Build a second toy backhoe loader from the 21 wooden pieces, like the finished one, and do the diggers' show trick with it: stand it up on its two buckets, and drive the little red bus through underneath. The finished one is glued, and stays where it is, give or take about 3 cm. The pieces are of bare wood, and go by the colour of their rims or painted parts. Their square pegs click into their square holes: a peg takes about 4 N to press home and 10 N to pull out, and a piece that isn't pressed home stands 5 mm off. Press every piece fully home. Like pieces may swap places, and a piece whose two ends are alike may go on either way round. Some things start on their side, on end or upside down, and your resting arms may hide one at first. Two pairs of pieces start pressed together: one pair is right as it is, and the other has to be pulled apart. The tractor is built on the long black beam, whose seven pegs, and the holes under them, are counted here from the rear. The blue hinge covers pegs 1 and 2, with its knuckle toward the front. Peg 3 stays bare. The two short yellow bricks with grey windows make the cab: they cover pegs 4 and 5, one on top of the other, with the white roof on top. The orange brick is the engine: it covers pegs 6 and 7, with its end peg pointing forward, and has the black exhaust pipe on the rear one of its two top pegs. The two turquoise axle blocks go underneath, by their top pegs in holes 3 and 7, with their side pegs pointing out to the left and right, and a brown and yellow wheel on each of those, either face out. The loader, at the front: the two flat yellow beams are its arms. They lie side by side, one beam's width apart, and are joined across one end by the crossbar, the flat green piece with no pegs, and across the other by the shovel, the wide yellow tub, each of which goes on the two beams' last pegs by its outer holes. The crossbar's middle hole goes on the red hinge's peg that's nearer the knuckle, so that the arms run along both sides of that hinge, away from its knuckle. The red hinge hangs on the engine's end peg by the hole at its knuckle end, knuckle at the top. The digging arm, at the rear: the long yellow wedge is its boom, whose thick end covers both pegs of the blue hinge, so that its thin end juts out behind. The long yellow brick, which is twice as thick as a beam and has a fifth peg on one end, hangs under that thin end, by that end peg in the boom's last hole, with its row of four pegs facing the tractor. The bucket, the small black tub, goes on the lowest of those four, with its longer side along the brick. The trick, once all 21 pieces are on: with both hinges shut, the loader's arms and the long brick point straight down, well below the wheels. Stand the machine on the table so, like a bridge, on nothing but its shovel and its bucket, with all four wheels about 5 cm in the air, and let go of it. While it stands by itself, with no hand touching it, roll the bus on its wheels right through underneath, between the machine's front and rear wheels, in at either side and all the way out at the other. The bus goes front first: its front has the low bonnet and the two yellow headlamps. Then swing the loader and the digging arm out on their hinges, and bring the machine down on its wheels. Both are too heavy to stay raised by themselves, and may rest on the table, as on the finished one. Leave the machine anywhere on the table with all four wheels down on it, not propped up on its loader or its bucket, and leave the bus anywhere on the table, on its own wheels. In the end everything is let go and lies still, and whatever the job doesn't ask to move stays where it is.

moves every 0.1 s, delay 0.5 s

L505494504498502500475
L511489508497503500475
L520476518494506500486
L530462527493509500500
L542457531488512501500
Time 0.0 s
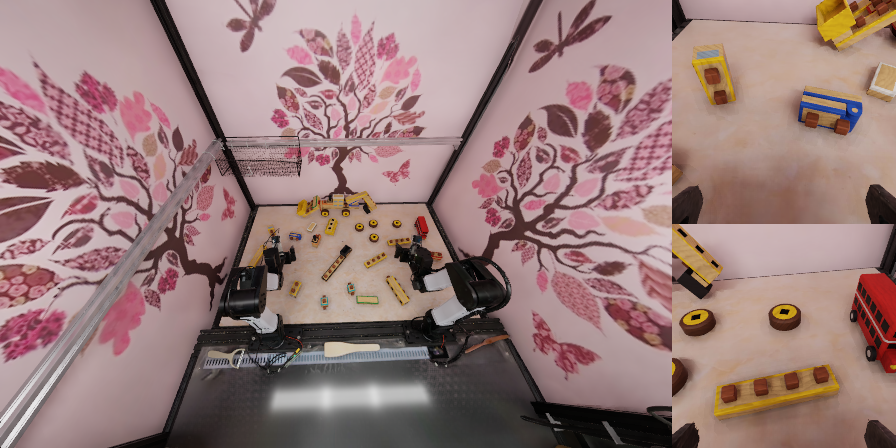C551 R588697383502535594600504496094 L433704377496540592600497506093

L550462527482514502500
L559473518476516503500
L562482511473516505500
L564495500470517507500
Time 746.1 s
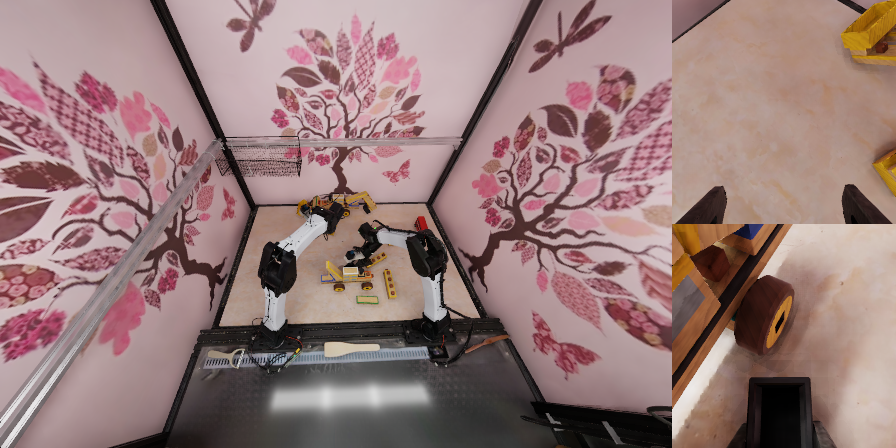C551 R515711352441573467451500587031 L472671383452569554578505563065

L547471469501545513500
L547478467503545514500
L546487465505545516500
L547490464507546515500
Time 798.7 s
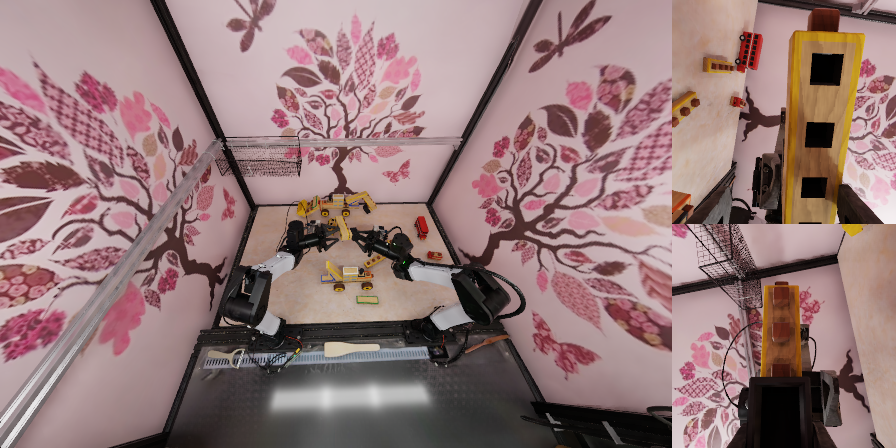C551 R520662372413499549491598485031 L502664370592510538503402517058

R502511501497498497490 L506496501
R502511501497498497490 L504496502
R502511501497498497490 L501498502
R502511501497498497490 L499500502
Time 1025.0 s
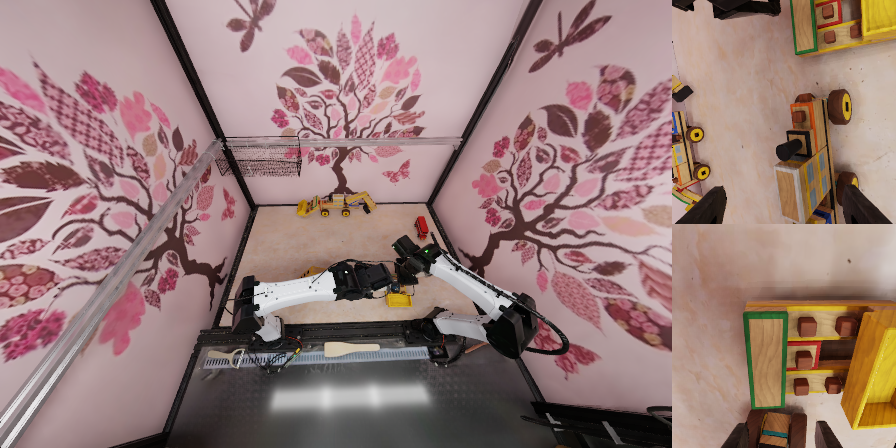C551 R571694335492598516505516401036 L528667323533579551488557419065

R504499504503502497500 L498492501
R502500502502502498500 L499495501
L500498501
hold
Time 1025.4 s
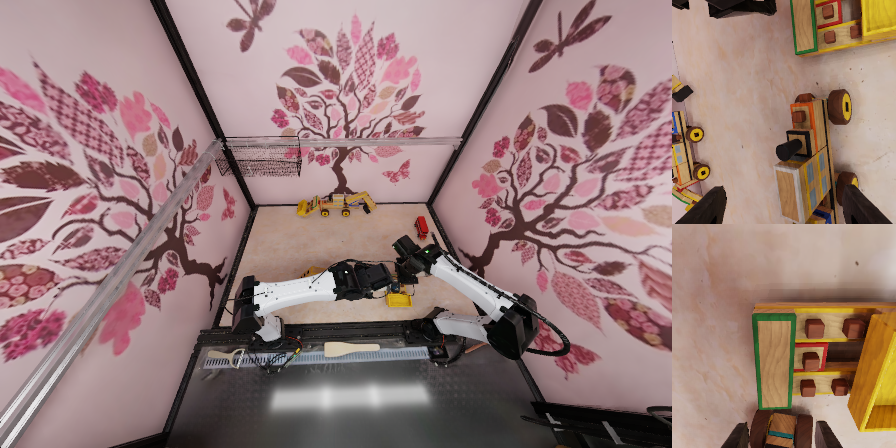C551 R571693336493598519504520402036 L528667323533579551489557419065

R499501498
R499501498
R499501498
R499501498
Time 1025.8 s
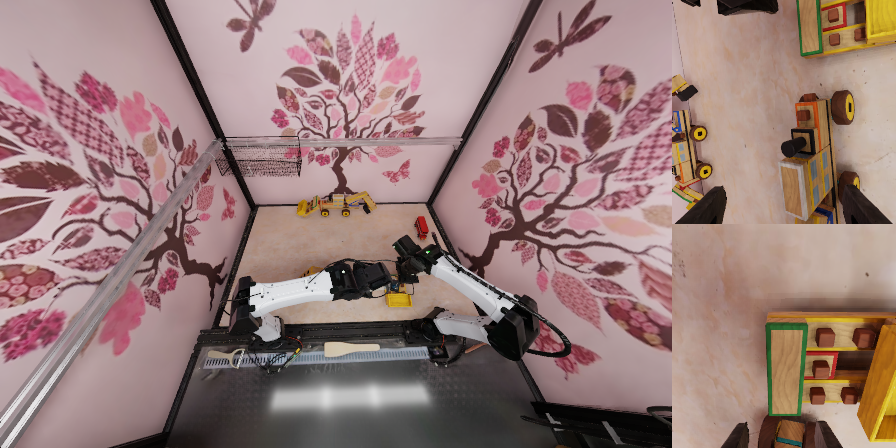C551 R572693338495597523504523403036 L527665323534578552490558419065

R499501498
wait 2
R501505501500500500532
R503511502500501501532
R505520504500501501517
R506525508
R502525510
R499524512
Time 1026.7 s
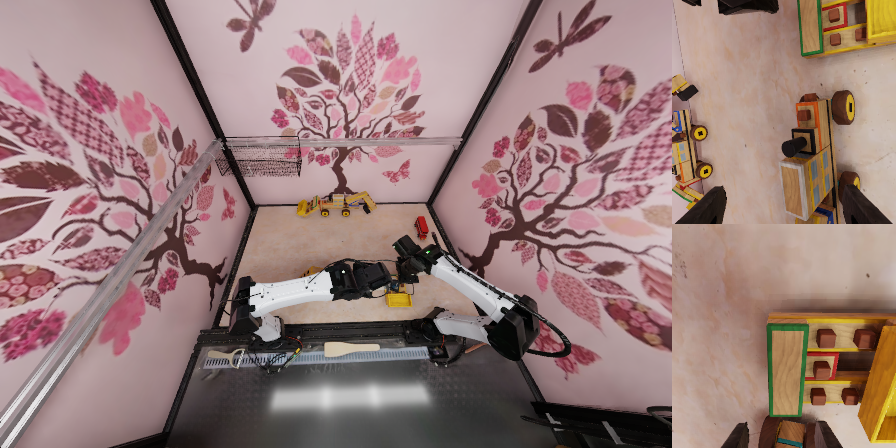C551 R573693337496597523504523403050 L527665323534578552491558419065

R496519512502498502500
R496515511
R495510509
R496508507
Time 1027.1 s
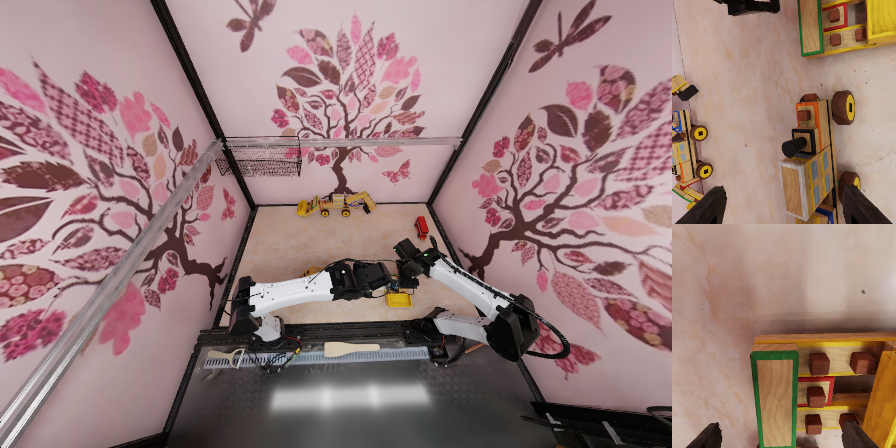C551 R576701337497598521501521402067 L527665323534578552491558419065

R497506505
R498504503
R498503502
R498503501
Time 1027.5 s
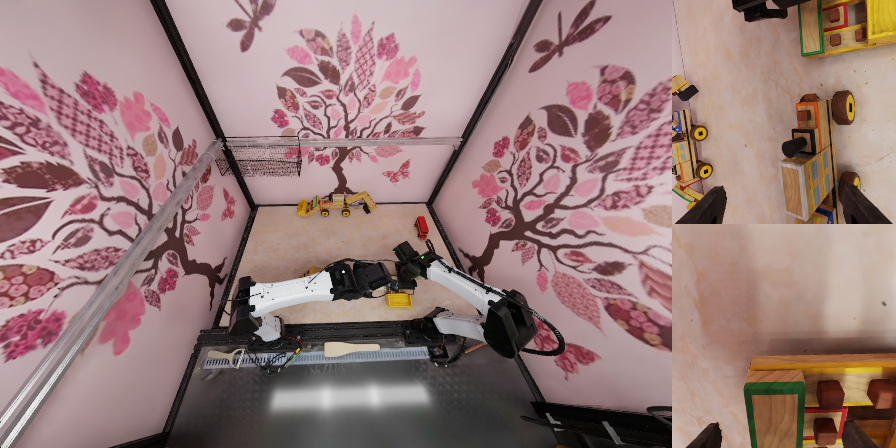C551 R576706339497597523501523403067 L527665323534578552491558419065

R499503501
R499503501
R499503500
R499503500
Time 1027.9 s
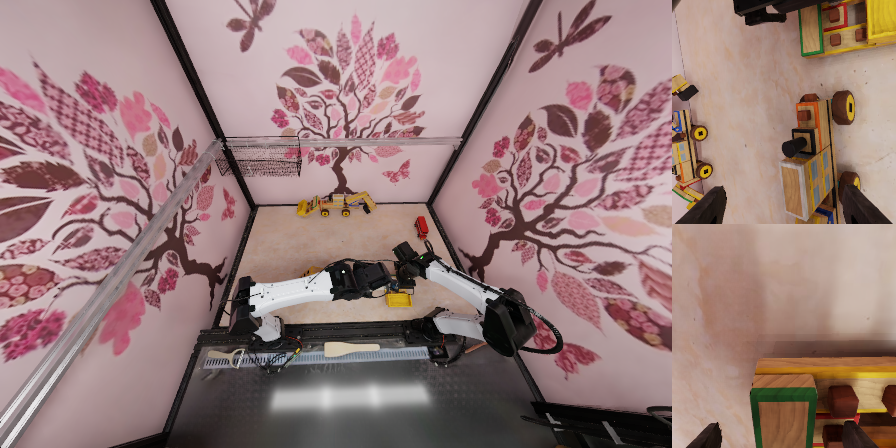C551 R575707340496597524501524403067 L527665323534578552491558419065

R499503500
R499503500
R499503500
R499502500
R499501500
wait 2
R499500501500500500460
R499500501500500500460
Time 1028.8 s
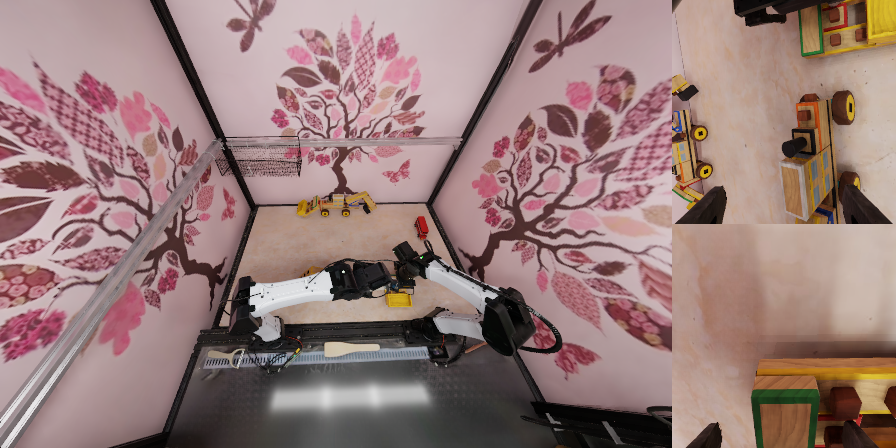C551 R575707340496597523502523403067 L527665323534578552491558419065

R500500501500500500460
R500499501500501500469
R500499501500500500470
R500499501500500500470
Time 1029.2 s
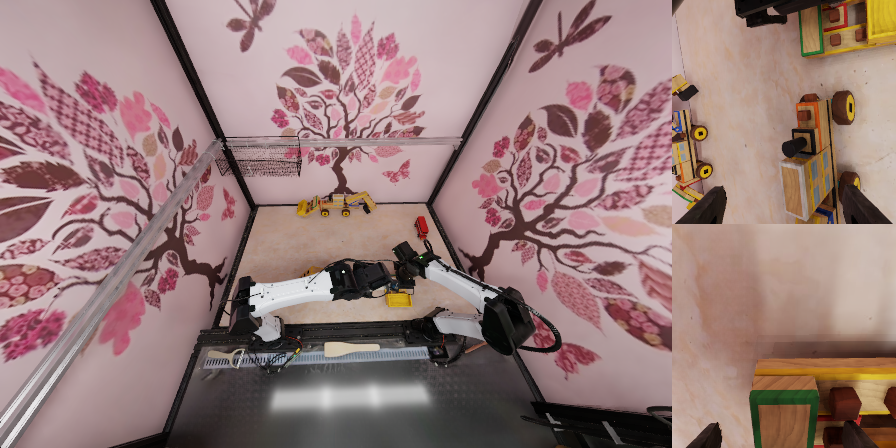C551 R575707340495597523503523403049 L527665323534578552491558419065

hold
hold
hold
hold
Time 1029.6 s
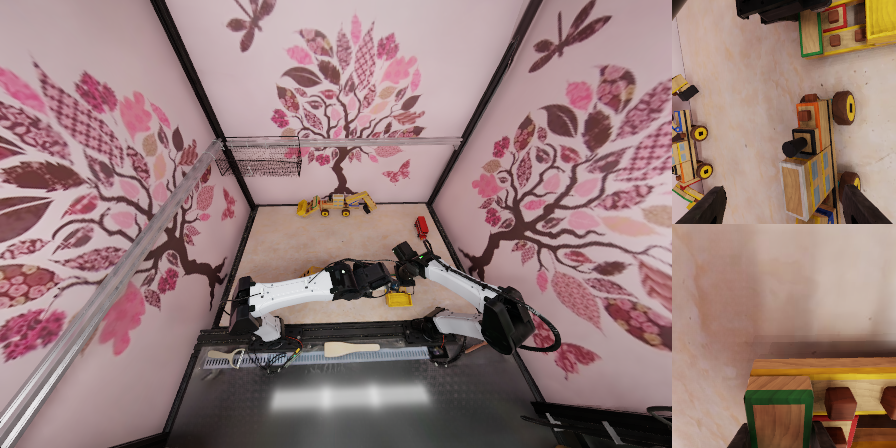C551 R575707340495597523503523403031 L527665323534578552491558419065

hold
R500491501 L495503506497499502500
R500483501 L490505511493499504500
R499470502 L481511516485498506500
R499460502 L472518518478499509500
R499461501 L463526515469499509500
R501466498 L457531510461500508500
R502478496 L456533501458500503500
R502485496 L460531493457500498500
R501490497 L474531484465503496500
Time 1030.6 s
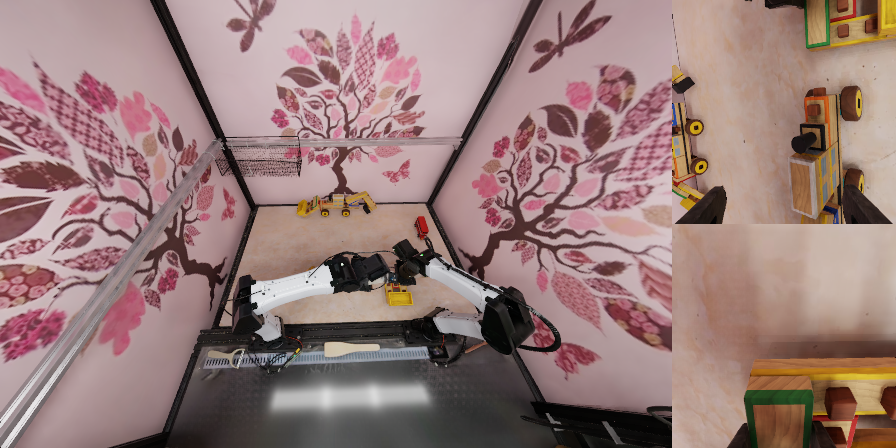C551 R575702341495597522503522403031 L523665330530582548495551414065

R500490500 L486532481473505496500
R499489501503501501490 L495531480481506498500
R499489502504501502490 L499529480486506499500
R499489502504501502490 L501519485491505498500
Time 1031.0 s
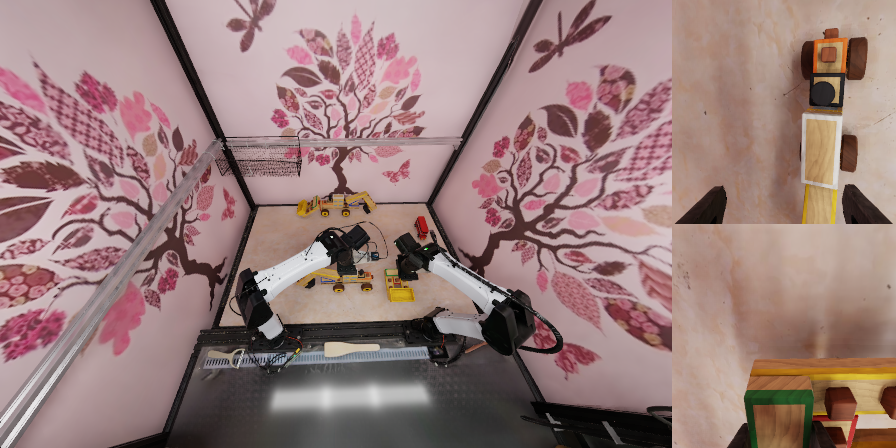C551 R575696341496598521503521402031 L509672341524595521504521402065

R499489503504501502490 L500513487493504498500
R498490503504500501490 L500508488494503499500
R499490503503500501490 L498507488494503499500
R499490503503501501490 L497508488493503500500
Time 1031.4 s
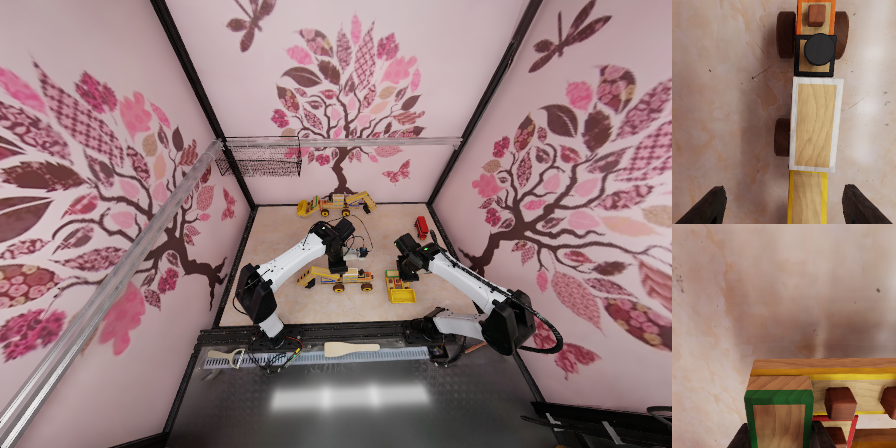C551 R575696340497598520503520402031 L505679340527596504504503400065

R499490503503501501490 L497508488493503500500
R498490503504501501490 L497508487493503500500
R498490503504501501490 L497508487494503500500
R498490503504500501490 L497508487494503500500
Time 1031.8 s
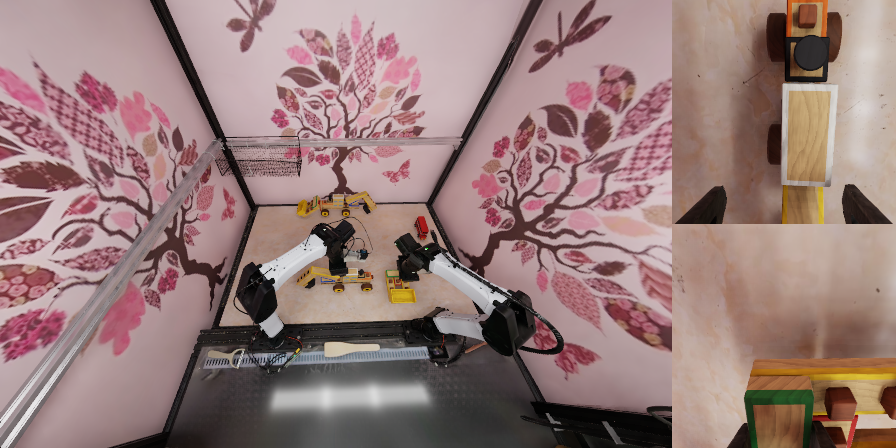C551 R575696340496598520503521402031 L506681340528596504503503400065

R499490503504501501490 L497508488494503500500
R499490503504501502490 L497507487493503500500
R499490503504501501490 L497508487493503500500
R498490503504501501490 L497507487493502500500
R498490503504501501490 L500510486494502500500
R499490503504501501490 L504513486494502500500
R499490503504501501490 L506515486493502501500
R499490503504501501490 L506515487493501501500
R498490503504501501490 L506515486493501501500
R499490503504501502490 L505512487494501500500
R499490503504501502490 L502510487494501500500
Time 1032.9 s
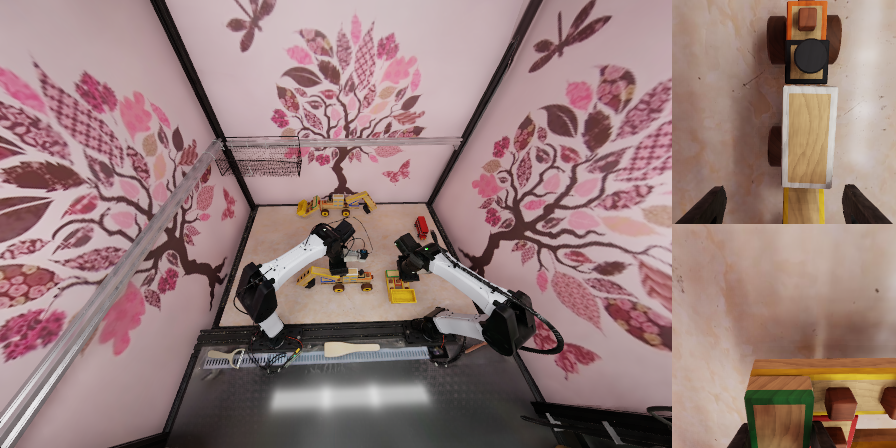C551 R575696340496598520503520402031 L507681340529596504503503400065

R499490503504501501490 L500510487494501501500
R498490503504500501490 L499511486494502501500
R498490503504500501490 L498511486494502501500
R498490503504501501490 L498511486494502502500
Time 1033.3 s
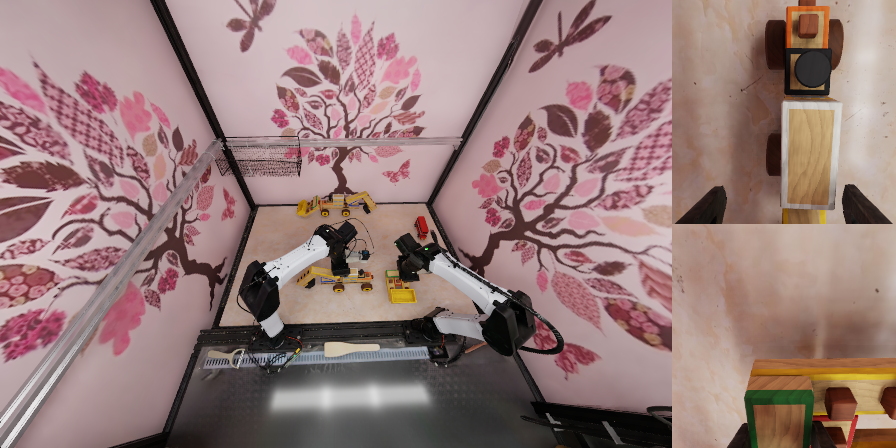C551 R575696340496598520503520402031 L509683340529596503503502400065

R499490503504501501490 L498510485493502502500
R499490503504501501490 L497509486493502502500
R499490503504501501490 L497509486494502502500
R498490503504501501490 L497508486494502501500
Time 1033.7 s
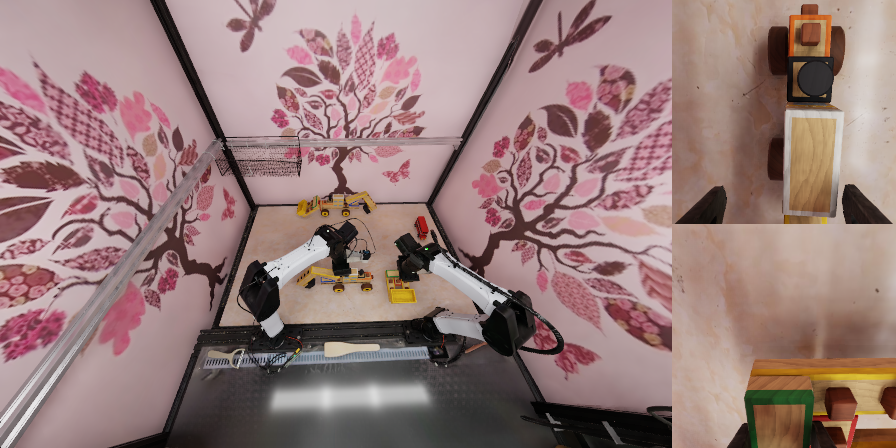C551 R575696340496598520503520402031 L509683340530595504504503400065

R498490503504501501490 L497508486494502501500
R499491503503501501490 L497508486494502501500
R500492503503501501490 L497508486494502501500
R500492503503501501490 L497508486494502501500
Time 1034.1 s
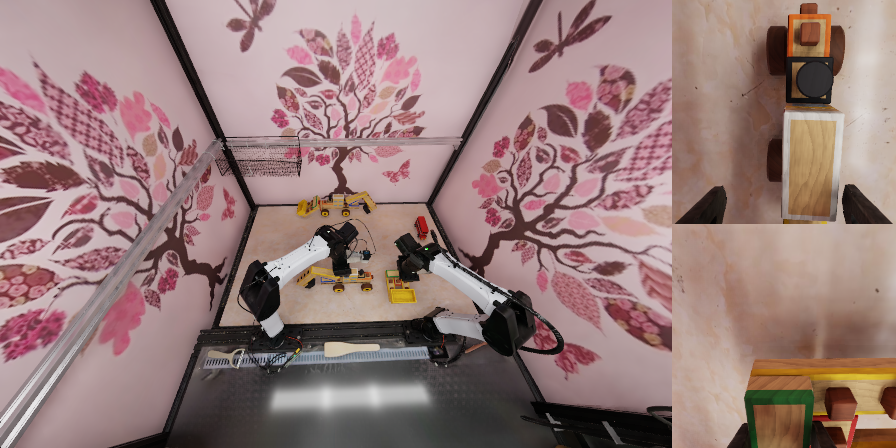C551 R575696340496598520503520402031 L509684340529595503504503400065

R499492503503500501490 L498506487494501501500
R499492503503500501490 L499503490496501500500
R499492503503500501490 L499501493497501500500
R499492503503500501490 L498501494
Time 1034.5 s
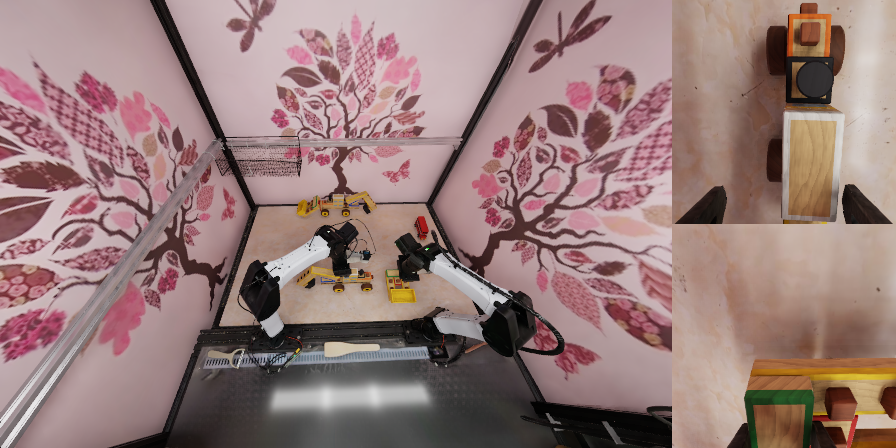C551 R575696340496598521503521402031 L509684340529596503504502400065

R499492503503500501490 L498501495
R499492503 L498501495
R499493502 L498501495
R499496501 L498500496
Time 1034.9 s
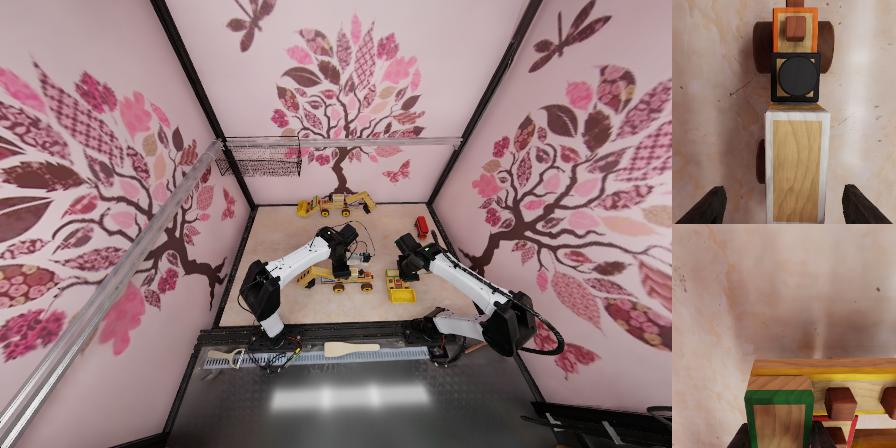C551 R575696340496598521503521402031 L509685338529596500503499400065

L498500496
L498500496
L498500497
L498499497
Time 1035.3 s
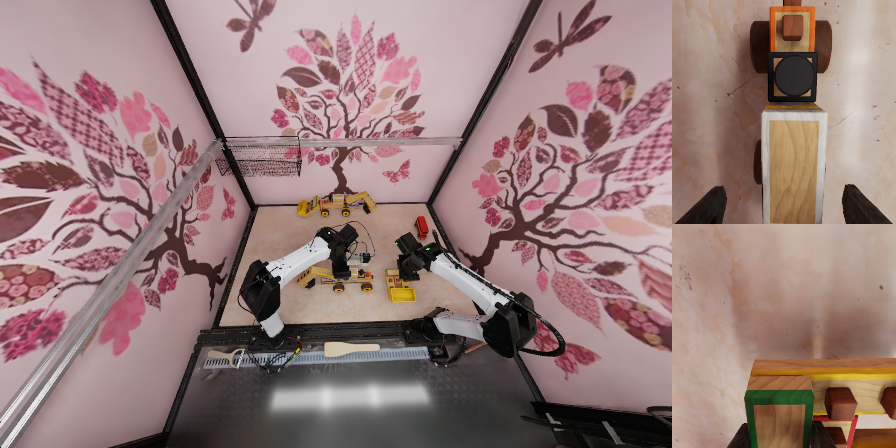C551 R575694341495597523502523403031 L509686338529596499503499400065

L499499497
L499499497
L499499497
L498499497
L499499497
L499499498
L499499498
L499499498
L499499498
L499499498
L499499498
L499499498
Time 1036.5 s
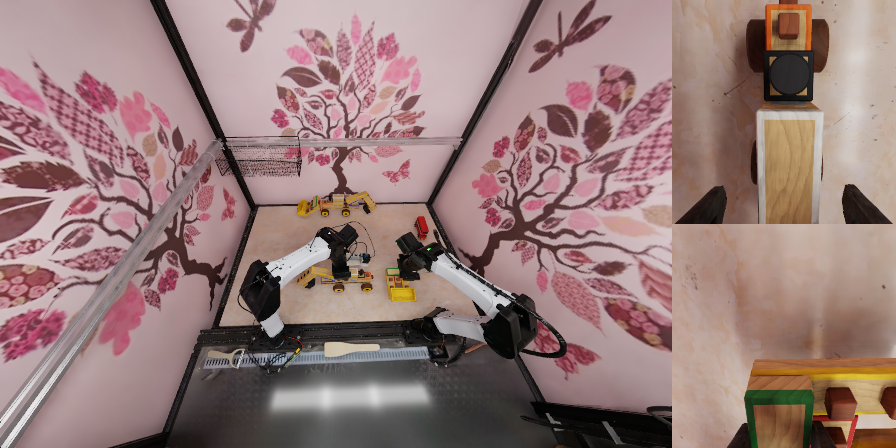C551 R575694341495597523502524403031 L509686337529596498502497400065

L499499498
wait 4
L501505500
L503511500
L506518500
L510521503
L511520505
L511518507
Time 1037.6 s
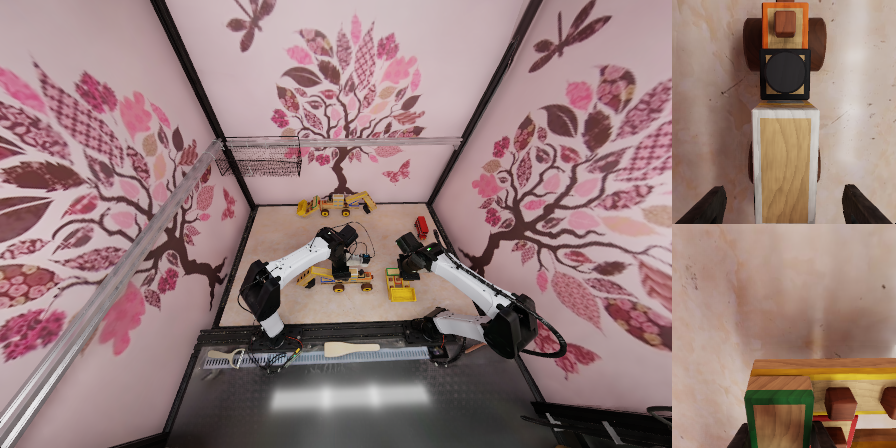C551 R575694341495597524502524403031 L509686336528596498502497400065

L509516507
L508515507
L506511506
L505508506
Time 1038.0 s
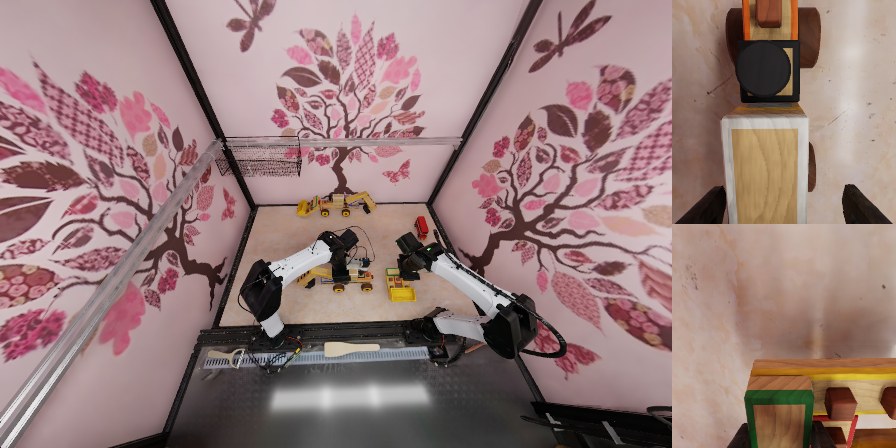C551 R575694341495597524502524403031 L509691335528596497501496400065

L504506505
L504506504
L503506504
L503506504
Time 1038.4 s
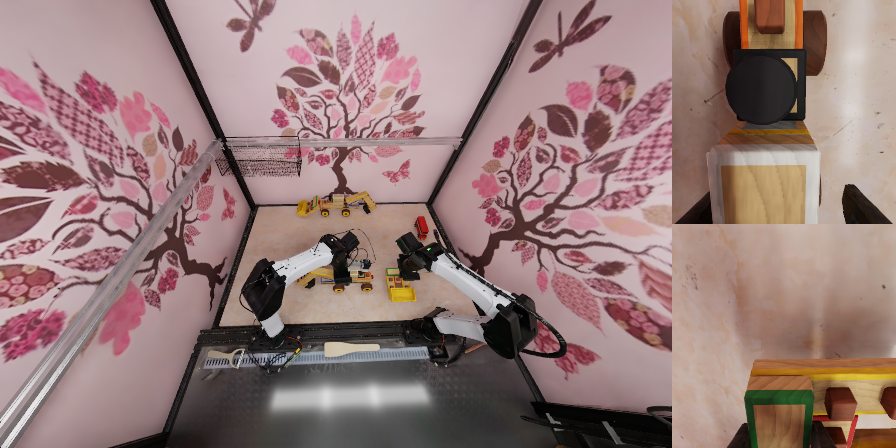C551 R575694341495597524502524403031 L511694335529596497501497400065

L503506504
L503507504
L503506504
L503506504
L503507504
L502507504
L502507504
L502506504
L502506504
L502506504
L502506504
L502506504
L502505503
L502503503
L501501502
hold
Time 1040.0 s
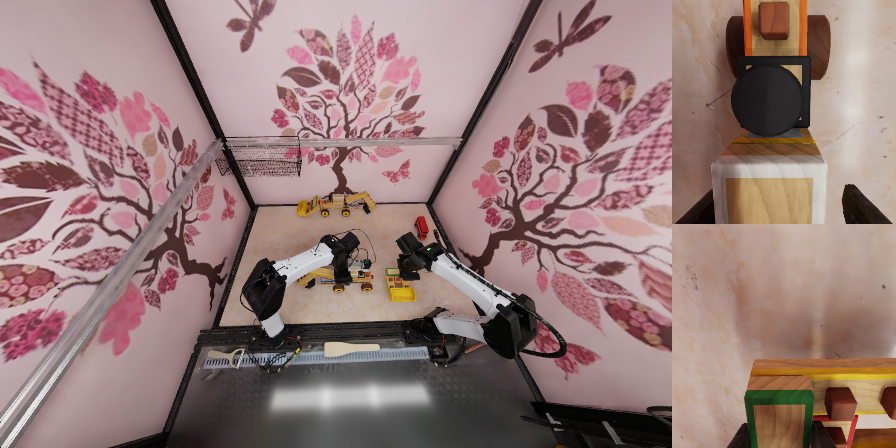C551 R575694341495597524502524403031 L511695336529596498502497400065

hold
hold
L500501501500499501460
L500501501500500501460
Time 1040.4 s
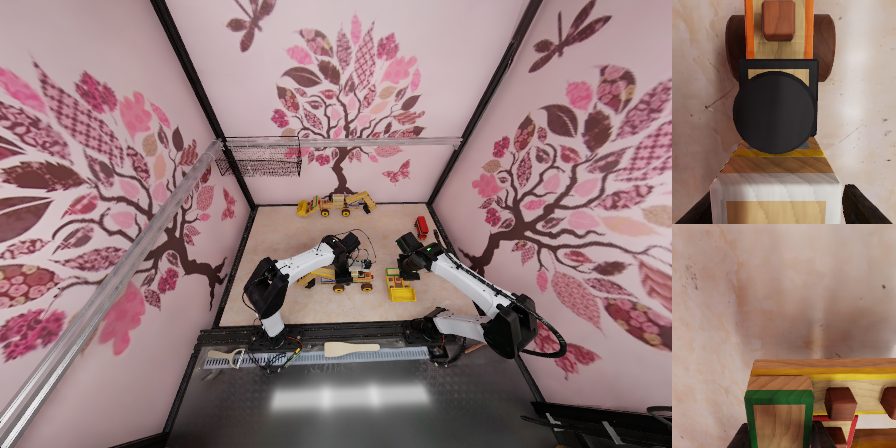C551 R575694341495597524502524403031 L512696336529596498502497400065

L500500501500500501460
L500500501500500500470
L500500501500500500470
L500500501500500501470
hold
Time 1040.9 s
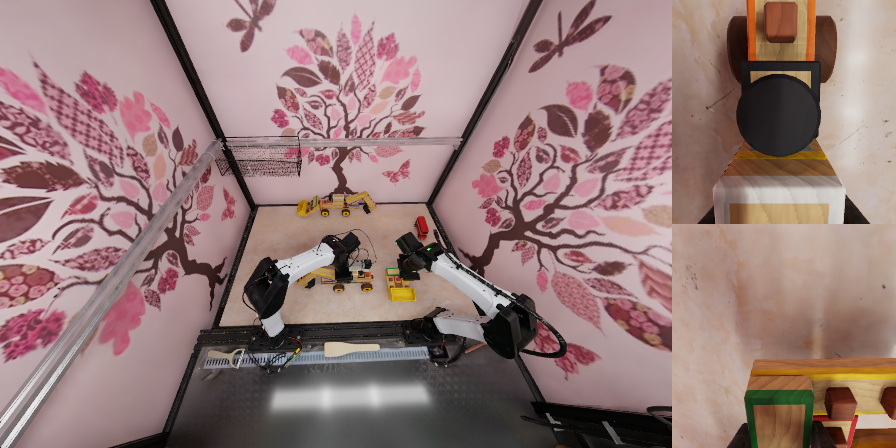C551 R575694341495597524502524403031 L512696336529596498502497400031

hold
hold
hold
R499500500 L500489501
